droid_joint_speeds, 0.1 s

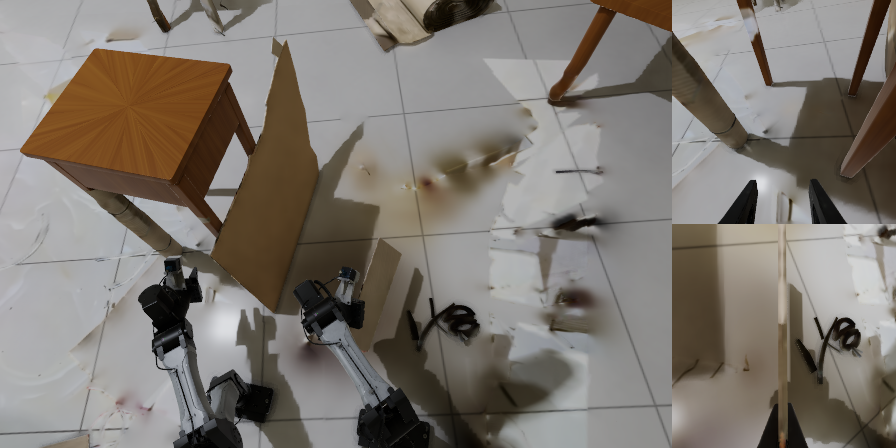R joints 45 91 85 -79 39 46, 283 -97 220, 49 -40 -77, -15 -92 37, 4. L joints 40 54 48 -22 19 18, 281 398 265, 84 30 -45, 27 -95 -14, 39. Camera 24 -176 1267, 42 17 -89, 20 -98 -9

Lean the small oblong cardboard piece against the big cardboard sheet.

[0.19, 0.22, 0.20, 0.22, -0.13, 0.12, 1.00, 0.00, 0.00, 0.00, 0.00, 0.00, 0.00, 0.58]
